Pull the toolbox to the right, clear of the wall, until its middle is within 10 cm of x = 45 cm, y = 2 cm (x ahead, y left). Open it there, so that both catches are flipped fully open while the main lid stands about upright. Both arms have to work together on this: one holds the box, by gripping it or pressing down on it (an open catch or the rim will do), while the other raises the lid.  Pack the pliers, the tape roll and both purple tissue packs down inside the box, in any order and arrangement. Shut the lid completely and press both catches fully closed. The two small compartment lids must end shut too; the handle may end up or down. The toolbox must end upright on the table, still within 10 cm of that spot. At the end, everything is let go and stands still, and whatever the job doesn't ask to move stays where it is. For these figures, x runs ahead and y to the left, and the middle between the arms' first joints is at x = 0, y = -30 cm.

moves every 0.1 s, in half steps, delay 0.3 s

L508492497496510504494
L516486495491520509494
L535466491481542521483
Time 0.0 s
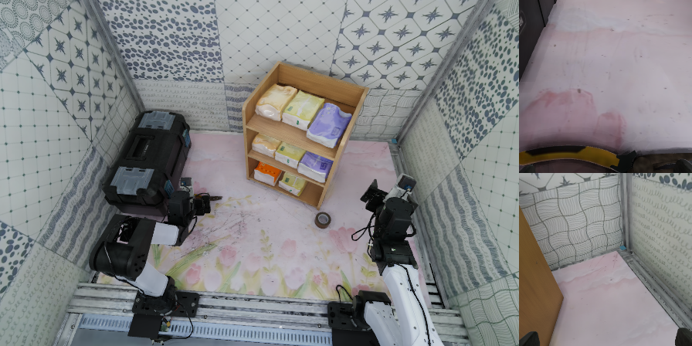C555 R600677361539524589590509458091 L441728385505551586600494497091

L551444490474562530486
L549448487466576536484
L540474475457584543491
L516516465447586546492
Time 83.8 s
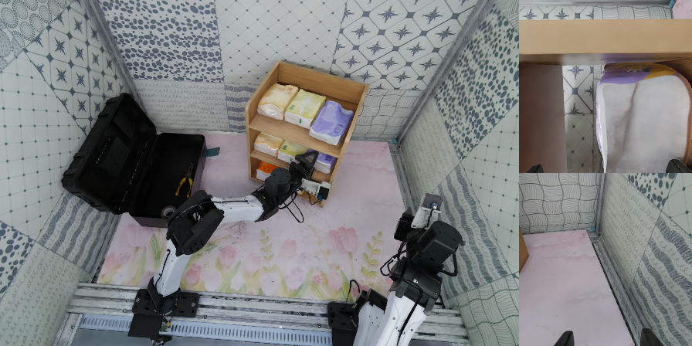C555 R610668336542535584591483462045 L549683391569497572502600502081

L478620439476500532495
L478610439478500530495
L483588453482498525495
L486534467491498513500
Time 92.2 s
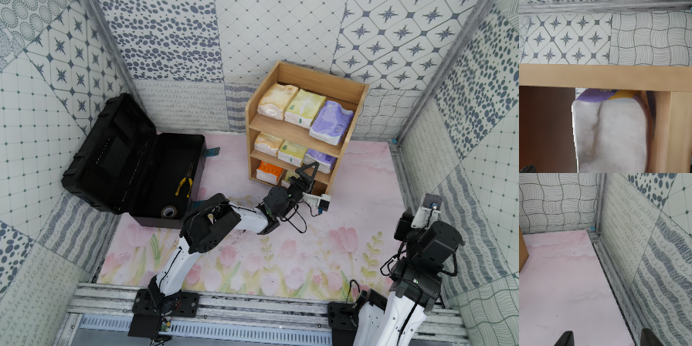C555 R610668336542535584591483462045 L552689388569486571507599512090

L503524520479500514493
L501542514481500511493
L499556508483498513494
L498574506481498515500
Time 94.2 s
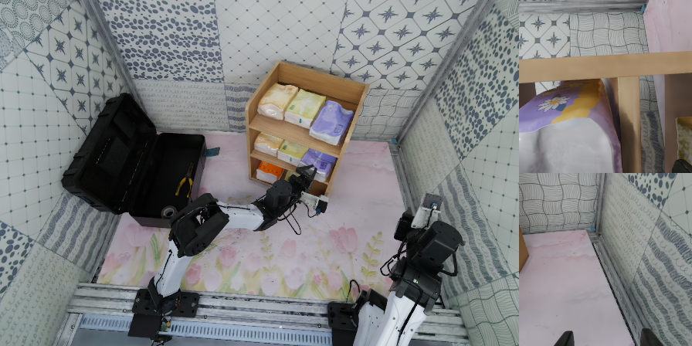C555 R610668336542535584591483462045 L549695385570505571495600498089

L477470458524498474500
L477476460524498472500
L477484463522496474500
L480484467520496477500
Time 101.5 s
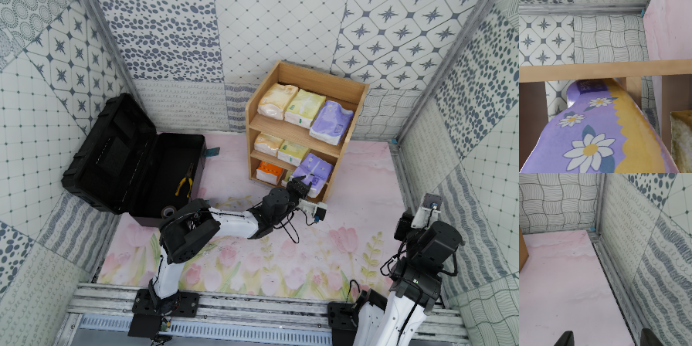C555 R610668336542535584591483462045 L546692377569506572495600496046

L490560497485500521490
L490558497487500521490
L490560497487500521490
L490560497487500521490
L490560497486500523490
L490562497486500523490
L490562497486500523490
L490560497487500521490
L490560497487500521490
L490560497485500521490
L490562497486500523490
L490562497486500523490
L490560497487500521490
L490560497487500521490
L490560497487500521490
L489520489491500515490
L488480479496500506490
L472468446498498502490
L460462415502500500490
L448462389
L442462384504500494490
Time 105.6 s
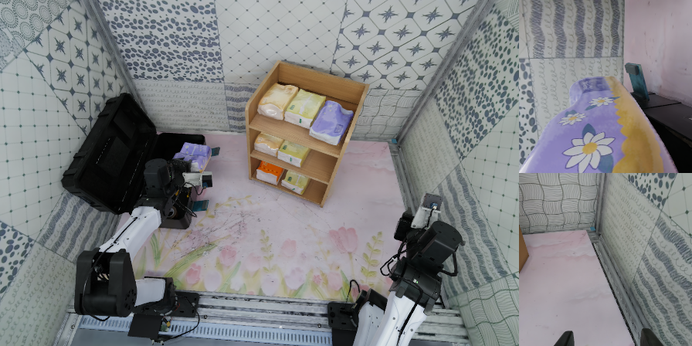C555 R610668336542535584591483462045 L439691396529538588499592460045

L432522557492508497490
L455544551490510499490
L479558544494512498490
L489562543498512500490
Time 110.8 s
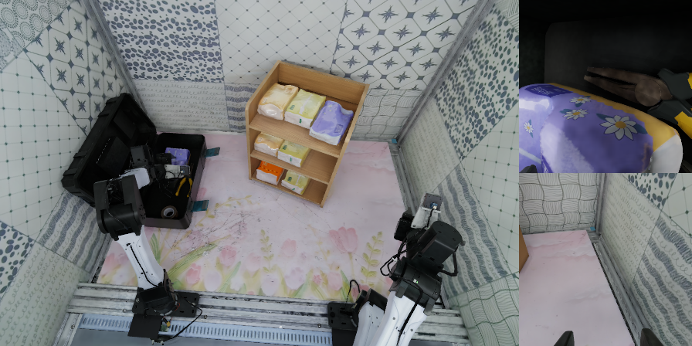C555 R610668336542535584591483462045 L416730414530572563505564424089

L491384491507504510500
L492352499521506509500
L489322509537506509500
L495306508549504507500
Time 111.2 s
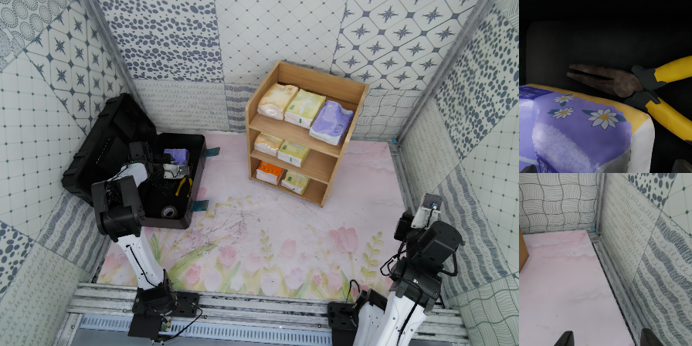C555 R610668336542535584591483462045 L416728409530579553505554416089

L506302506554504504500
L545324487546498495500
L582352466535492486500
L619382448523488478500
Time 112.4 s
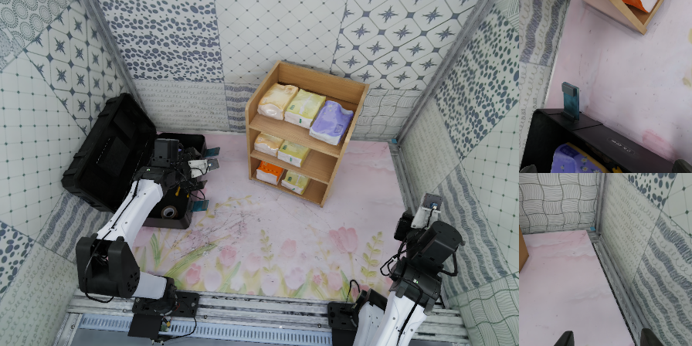C555 R610668336542535584591483462045 L460690385538569562525557422089

L616384468557498488500
L619370478578512495500
L623352487594522497500
L628340493604530499500
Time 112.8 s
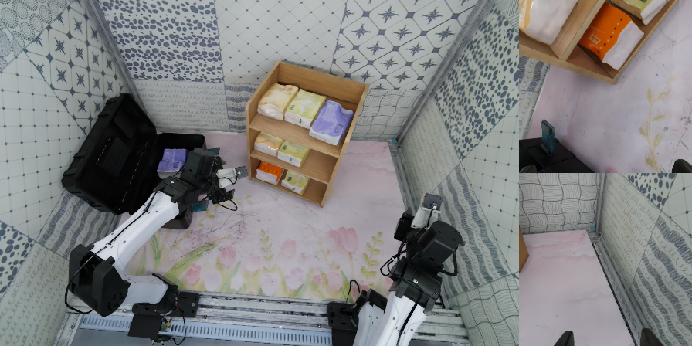C555 R610668336542535584591483462045 L483685373541565564527558423089

L630334495608536500500
L634336495606536501500
L634336493606538501500
L625338509598530493500
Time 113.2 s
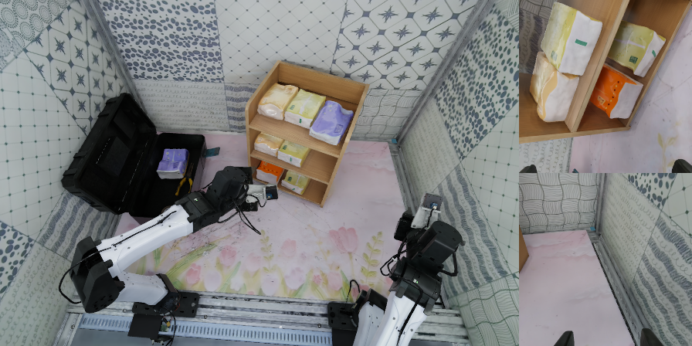C555 R610668336542535584591483462045 L506677365553546572507582443089

L614330528589524484500
L596334553576514473500
L583344566566508465500
L558358558554504464500
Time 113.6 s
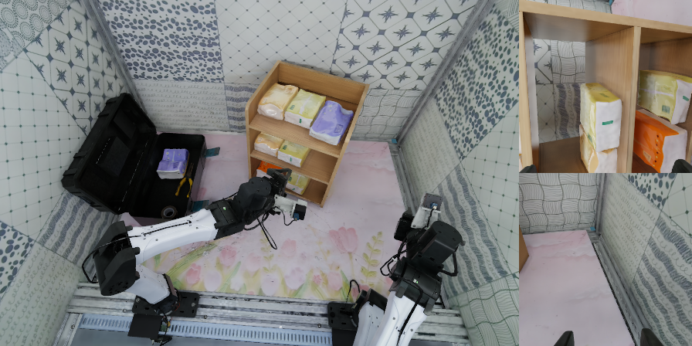C555 R610668336542535584591483462045 L528674365564529571486595473089

L537366545544502465500
L506368530536500467500
L493366519532498468500
L485372511530498468500
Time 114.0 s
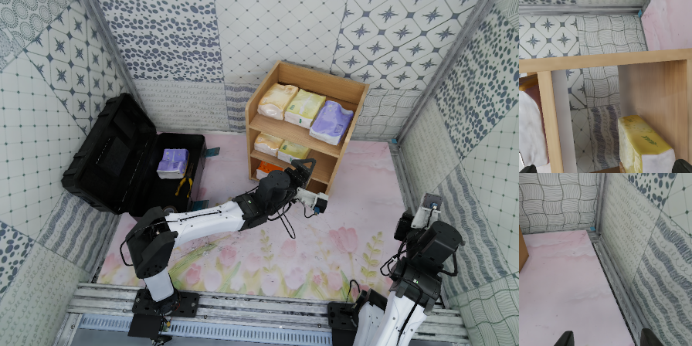C555 R610668336542535584591483462045 L543671372569517571487598489089

L485380509526498470500
L485386509526498472500
L485390509524498474500
L483390509524498474500
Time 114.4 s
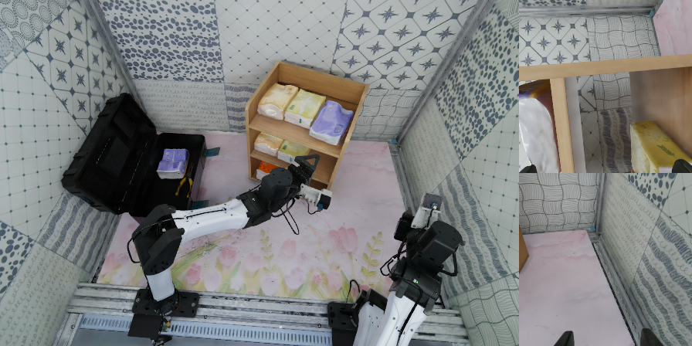C555 R610668336542535584591483462045 L544668374569513571489599492089

L483390509524498474500
L485390509524498474500
L483390509524498474500
L483390509524498472500
L485390509524498472500
L485390509524498472500
L483392509524498474500
L483392509522498474500
L483392509522498474500
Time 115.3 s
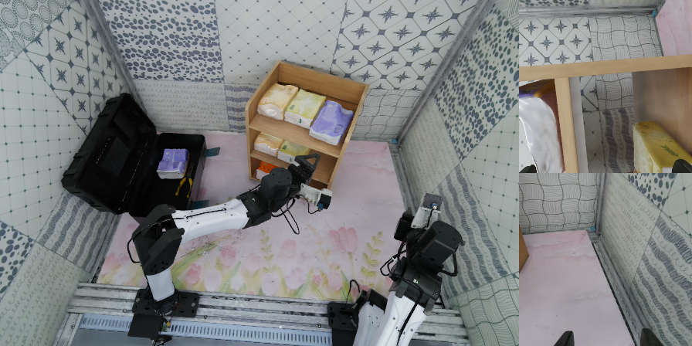C555 R610668336542535584591483462045 L544668374569512571490599493089

L483392509522498474500
L483392509522498474500
L483392509522498474500
L484398507522498474500
L486412501518500477500
L488430497515500481500
L490442495511500485500
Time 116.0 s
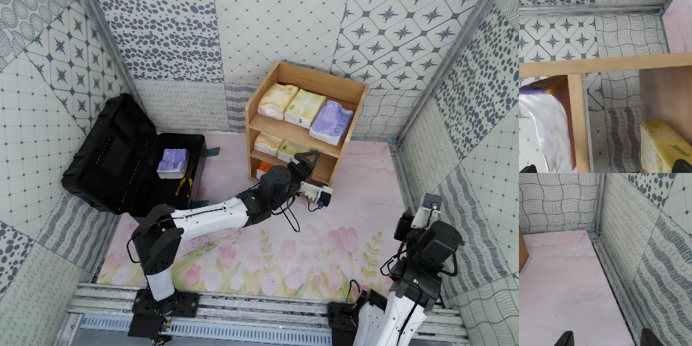C555 R610668336542535584591483462045 L543663375569507572493600497089

L490448497511500487500
L490448497509500487500
L488448497509500487500
L494448504509498487500
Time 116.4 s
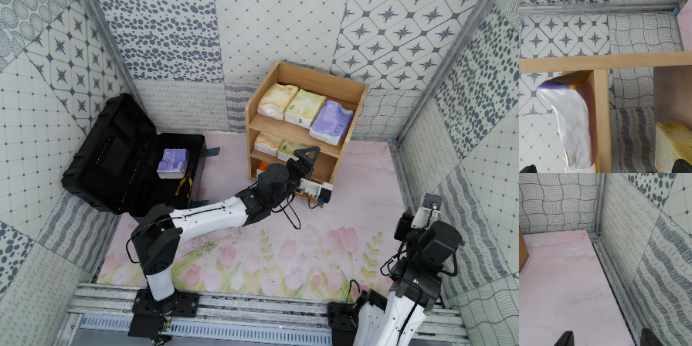C555 R610668336542535584591483462045 L543661375569504572495600499089

L499450512507496487500
L507452520507496489500
L512470527504494494500
L518496533500494500500
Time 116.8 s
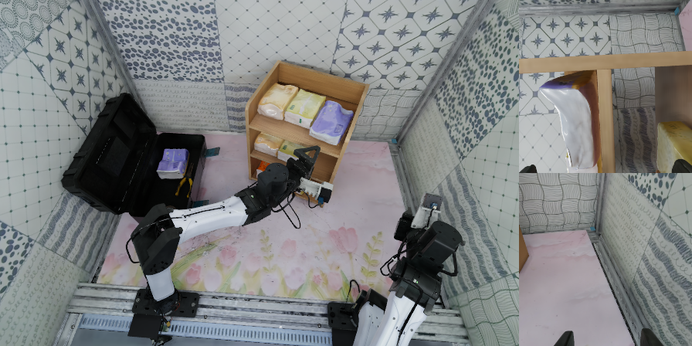C555 R610668336542535584591483462045 L543658376570502572497600500089

L520514535496494504500
L520518533496494504500
L516512529496494502500
L509508519498494500500
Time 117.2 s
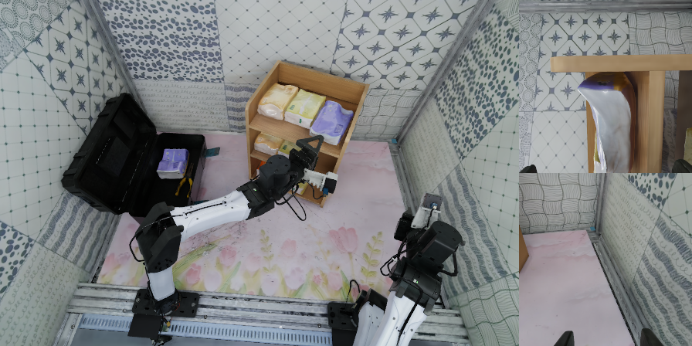C555 R610668336542535584591483462045 L546653380569499573500600502089

L503506514
L499506510
L499504508
L499504508
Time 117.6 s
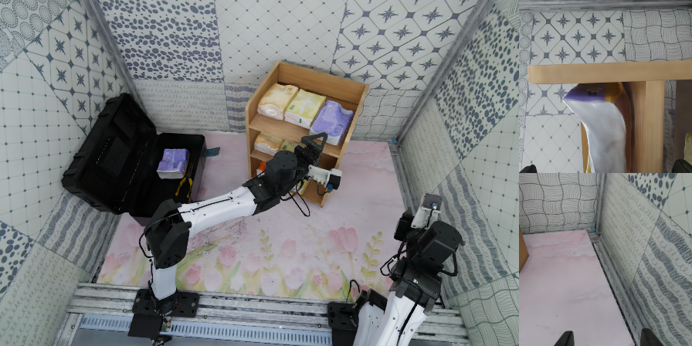C555 R610668336542535584591483462045 L548654382568501573498600501089

L499502508
L499502508
L499504508
L499502508
L499502508
L499502508
L499502508
L499502508
L499502508
L500498506
L498494504
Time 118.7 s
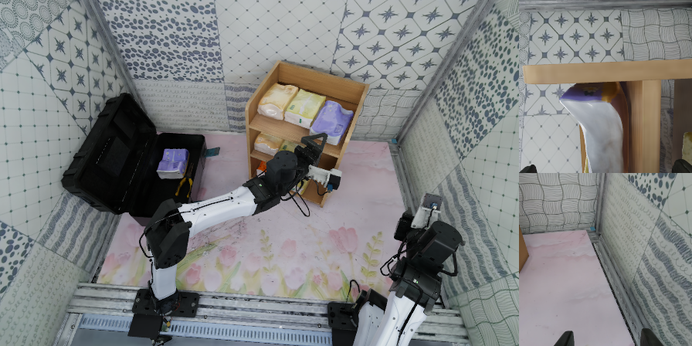C555 R610668336542535584591483462045 L548654382568501574497600501089

L498492502
L498492502
L500492500
L500492500
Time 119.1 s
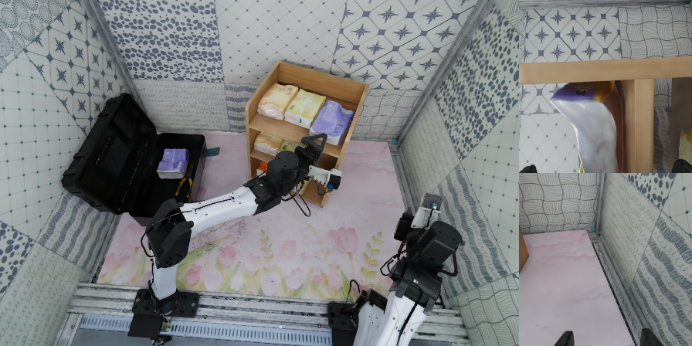C555 R610668336542535584591483462045 L548655383567502574497600500089

L500492500
L500490500
L500492500
L500492500
L500492500
L505488512
L510486521
L517488537
L521496547498502500500
L526508550494502504500
L530512550494504506500
L522528535491506509500
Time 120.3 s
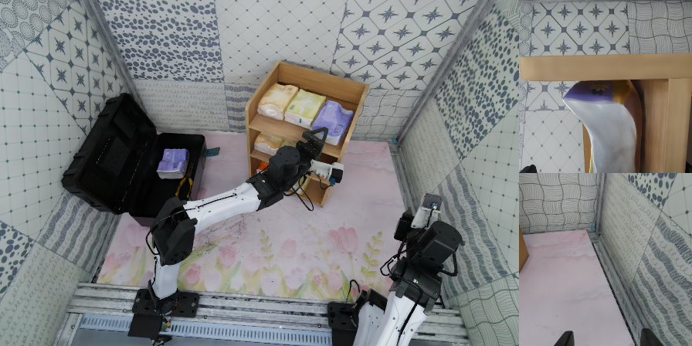C555 R610668336542535584591483462045 L550652389565498576500600502089

L518542523489506511500
L513564509485506515493
L514578503485506517493
L514594499483506519494
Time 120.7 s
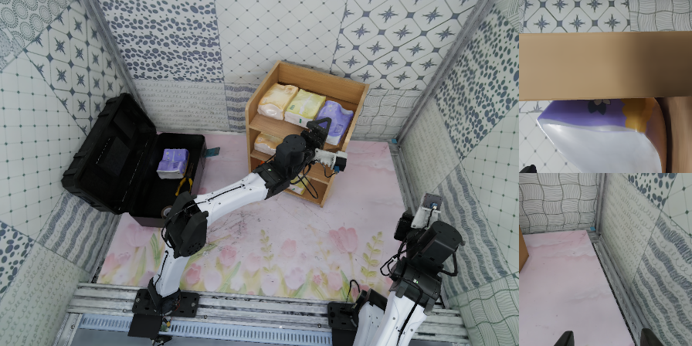C555 R610668336542535584591483462045 L553653397564501576498600500089

L512604497481506521500
L503590482483506519500
L496588466483506519500
L489580451485506519500
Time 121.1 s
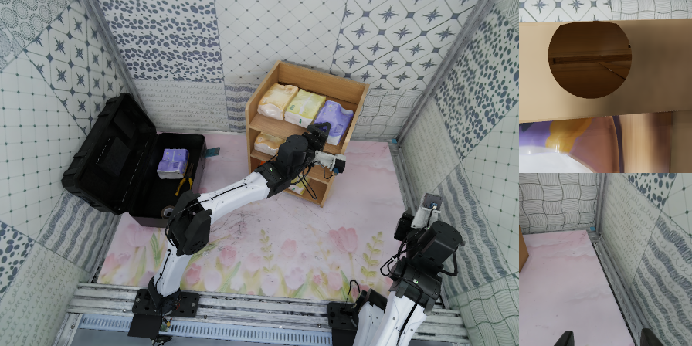C555 R610668336542535584591483462045 L554659398565507576494600496081

L482574437485506519500
L483568429485506521500
L487564425485506519500
L489560423487506519500
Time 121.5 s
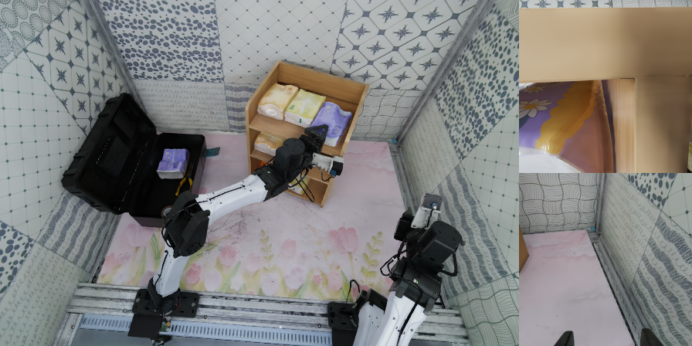C555 R610668336542535584591483462045 L551659395565505576496600497081

L487556423487506519500
L486540437491504515494
L486524449493504513494
L490504467497502508494
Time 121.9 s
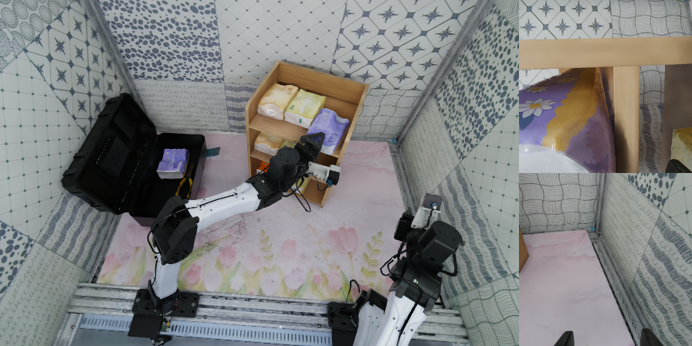C555 R610668336542535584591483462045 L548659386565505575496600496081

L490488479498502504500
L495502482497502508480
L497514482493502513482
L499532484491502517472
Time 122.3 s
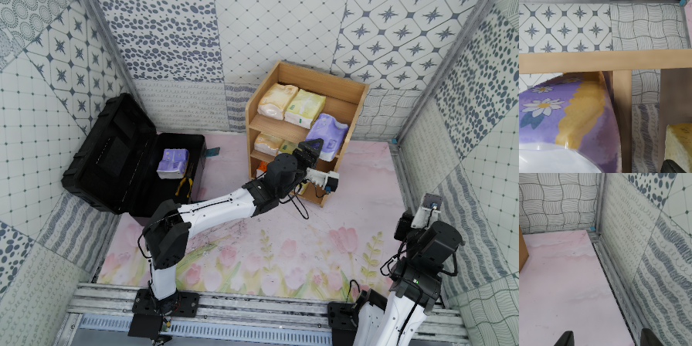C555 R610668336542535584591483462045 L547658382566506575496600496073

L501552486487502521481
L501570486484502525473
L503578486484502527479
L503576486484502527483
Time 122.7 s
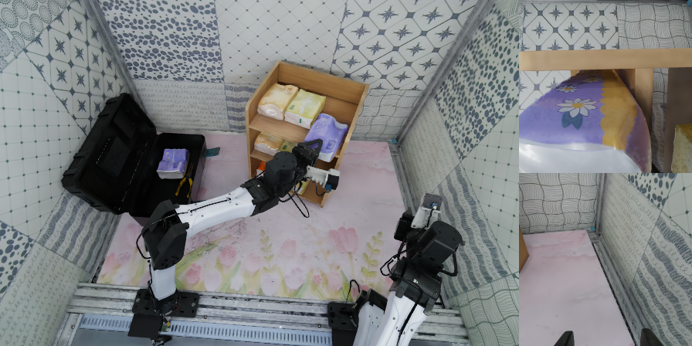C555 R610668336542535584591483462045 L546655382566504575497600497041

L503574486486502527484
L503574486486502527484
L503574486486502527490
L503574486486502527490
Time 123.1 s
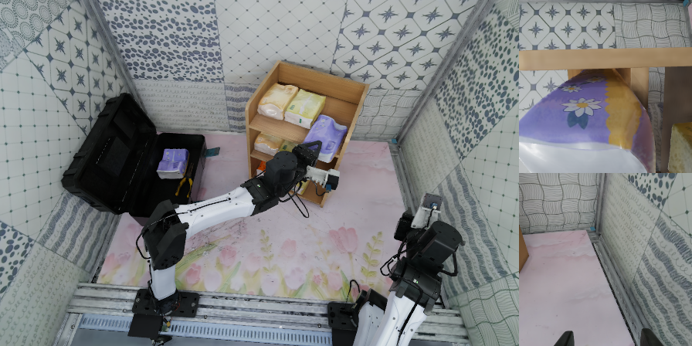C555 R610668336542535584591483462045 L546656382566505575497600496037

L503574486486502527490
L503574486486502527490
L503574486486502525490
L503576486486502525490
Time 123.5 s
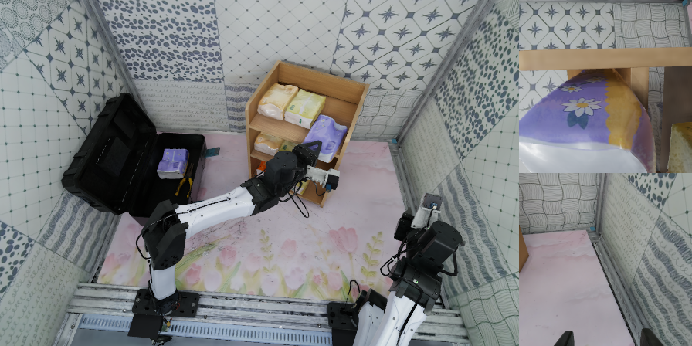C555 R610668336542535584591483462045 L546656382566506575496600496037

L503574486488502525490
L503574486488502525490
L503576486486502527490
L503576486486502527490
L503574486488502525490
L503574486488502525490
L503576486486502527490
L503576486486502527490
L503576486486502527490
L503576486488502527490
L503576486488502525490
L503574486488504525490
L503574488486504525490
L503574488486504525490
L503574486488504525490
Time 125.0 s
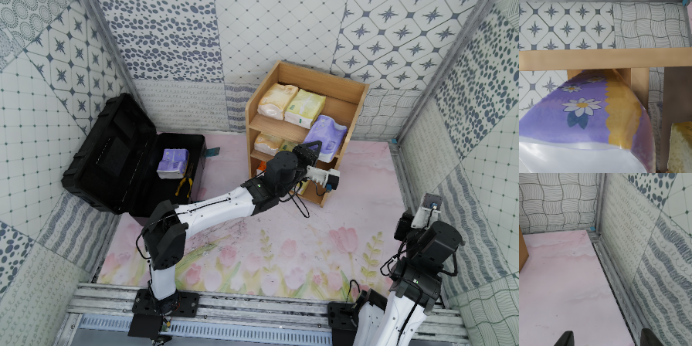C555 R610668336542535584591483462045 L546656382565506576496600495037

L503574488488504525490
L499528482491502517490
L492482476498500506490
L478470445498500504490
L462462414500500500490
L446462384
L437462372
L429464381
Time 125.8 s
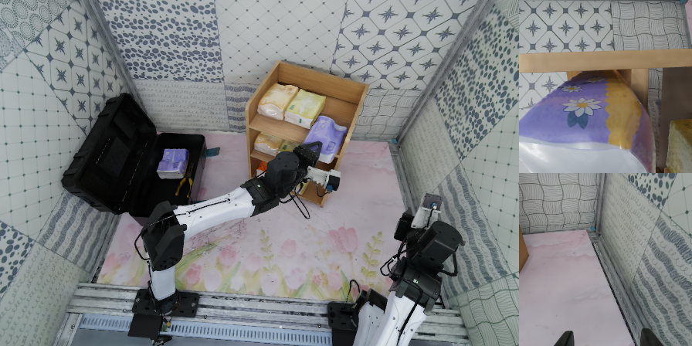C555 R610668336542535584591483462045 L545655377564508576494600494037

L424464391504496494490
L398476443500490494490
L371488495498484494490
L348504541494478496490
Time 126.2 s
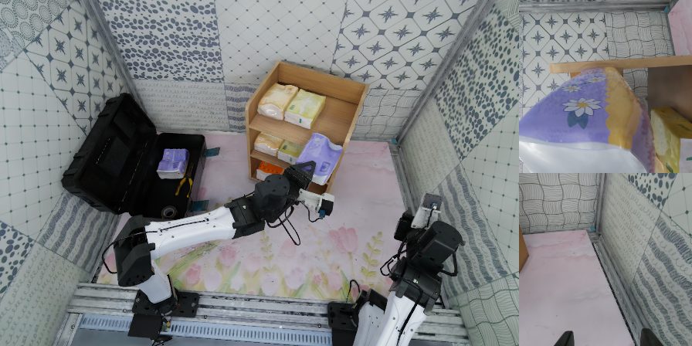C555 R610668336542535584591483462045 L538654360566510575492599494037

L338514564492476497490
L344518563490480497490
L351522555490486497490
L359524550490490497490
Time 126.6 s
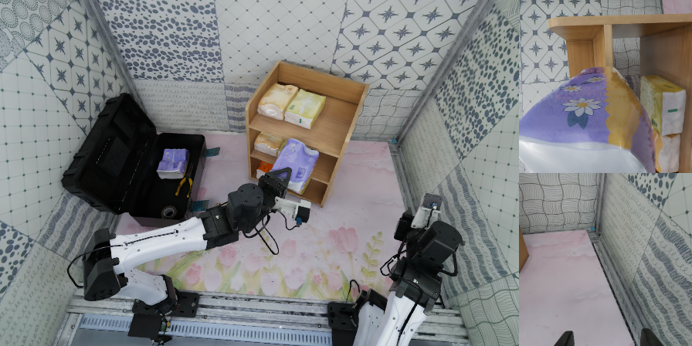C555 R610668336542535584591483462045 L515655361556513582491599490037

L363528546490492497490
L369530541488494497490
L372530535488496497490
L375534513484498497490
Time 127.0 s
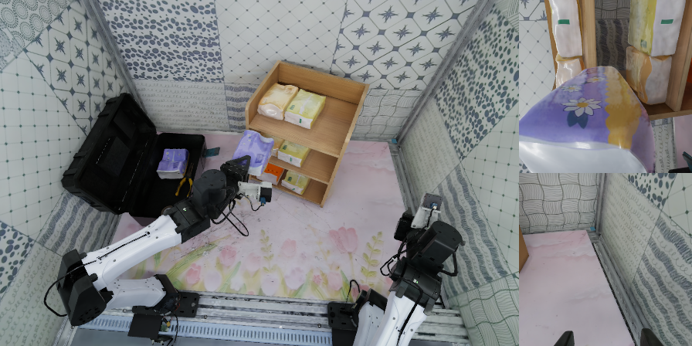C555 R610668336542535584591483462045 L488660374542519589492598483037

L375536493480500495490
L377540465474502494490
L378544450470504494490
L382554440466506494490
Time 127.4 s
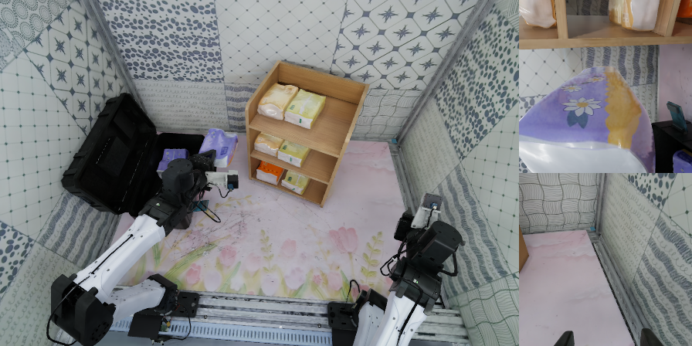C555 R610668336542535584591483462045 L462667381531528591495596473037

L385564436462508495490
L391564437461510493490
L397556439463512493490
L423552459469516492490
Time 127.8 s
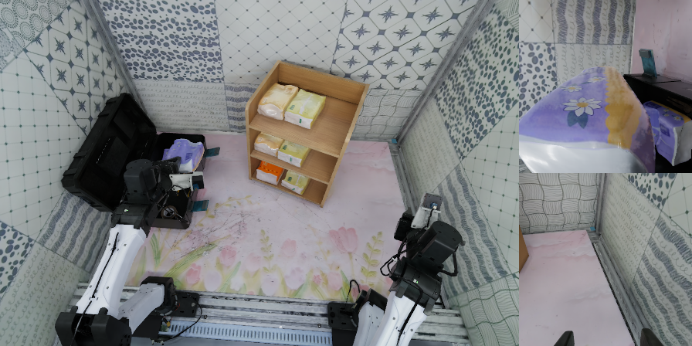C555 R610668336542535584591483462045 L434674376521542588502590456037

L444556476475520494490
L476570500480522495490
L493576519484522495490
L502574530494518498490
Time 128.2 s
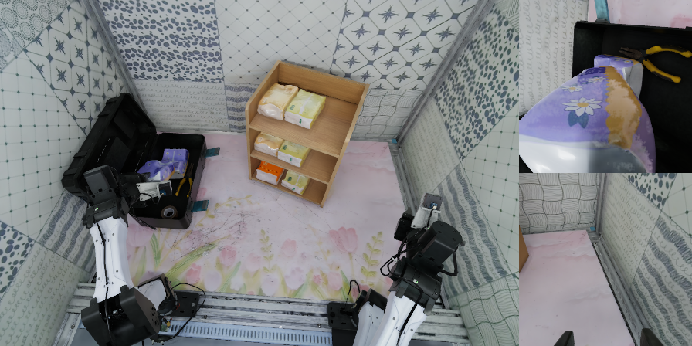C555 R610668336542535584591483462045 L412686370518560578508578438036

L504574534502514500490
L510576531508512501490
L512578533510510501490
L514560535512510501490
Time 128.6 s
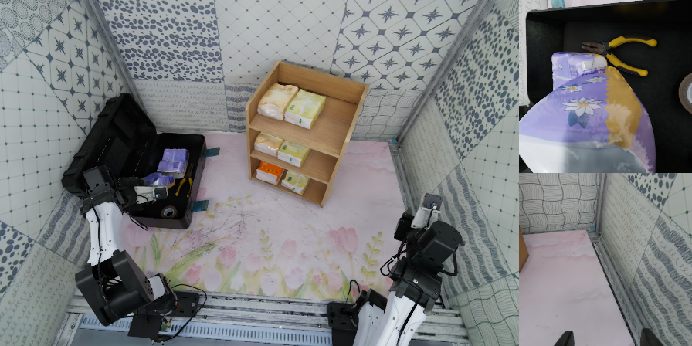C555 R610668336542535584591483462045 L409701373523569569507569428036

L511542537514508503490
L509524537514506503490
L510522533512504503490
L515532513502502498490
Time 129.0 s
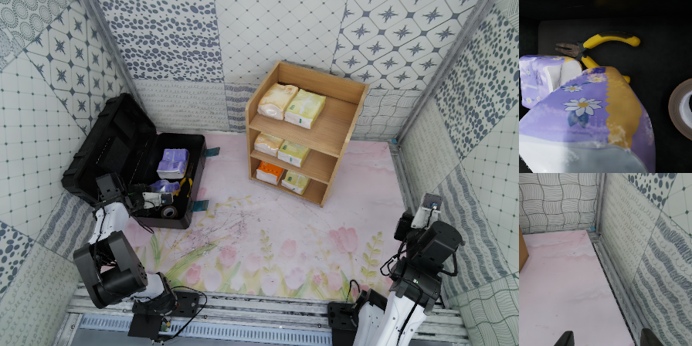C555 R610668336542535584591483462045 L410715377525570567505568427036

L518544493492502495490
L521540482489502493490
L523534478487504493490
L524532476487504493490
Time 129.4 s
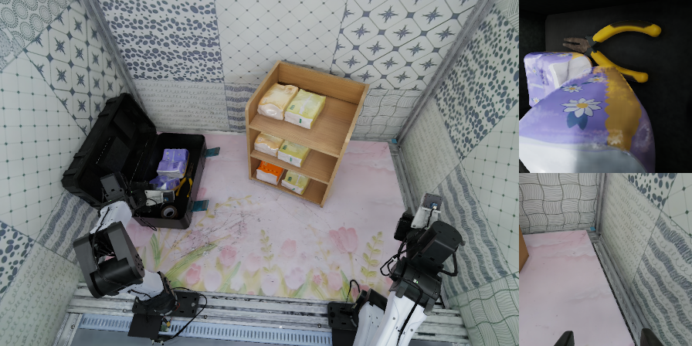C555 R610668336542535584591483462045 L409717382523566571503573431036

L524532476487504493490
L524532476487504493490
L524532476487504493490
L524532476487504493490
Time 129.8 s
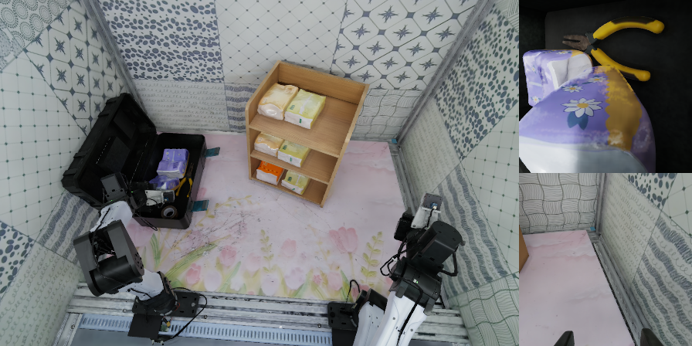C555 R610668336542535584591483462045 L408717382522566572503573432036

L524532476487504493490
L524530476487504493490
L524530476487504493490
L524530476487504493490
R476504504500492494500 L525526480485504493514
R454508505497482490500 L523522484485504493511
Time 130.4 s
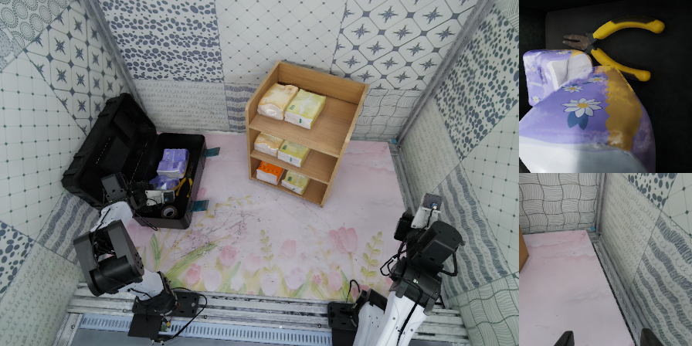C555 R610668336542535584591483462045 L408717382522566572503573432036

R405518511492462478490 L523518488484506495534
R376528511488450469490 L518506495486506495527
R356540510483442461488 L514498497484504497530
R364546506481446455493 L504486502484504501516
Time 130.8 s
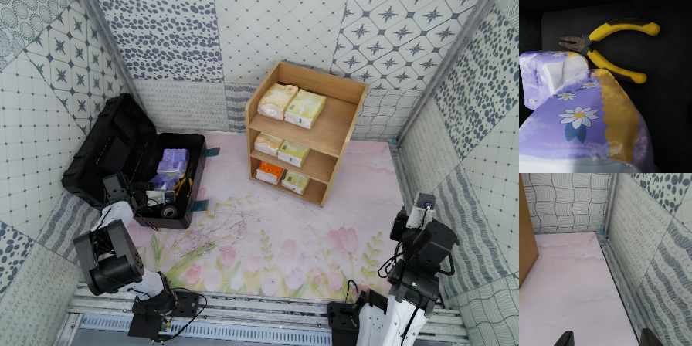C555 R602667338533533589594480472041 L410719381523568569503571429059

R380550508484454449489 L503492492474504502508
R391550514490456447493 L505504482464504503500
R399556523498454442491 L504510470460504501500
R400548529508448441494 L505512462458504501500
